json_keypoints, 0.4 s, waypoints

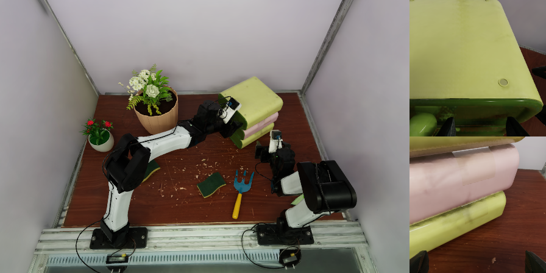R 356 -296 93, 94 0 -34, 1 -100 4, 89. L 404 -147 193, 48 -78 -41, -85 -53 1, 46. Camera -157 -12 920, 56 -1 -83, -2 -100 -1
{"right": {"points": [242.8, -295.2, 133.0, 355.3, -241.3, 90.6, 356.5, -349.8, 94.8]}, "left": {"points": [346.2, -53.3, 241.7, 375.7, -163.9, 193.0, 431.6, -129.4, 192.6]}}

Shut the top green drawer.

{"right": {"points": [242.9, -295.2, 133.1, 355.4, -241.3, 90.8, 356.5, -349.8, 95.0]}, "left": {"points": [338.0, -27.7, 221.1, 367.4, -138.3, 172.3, 423.2, -103.9, 171.9]}}
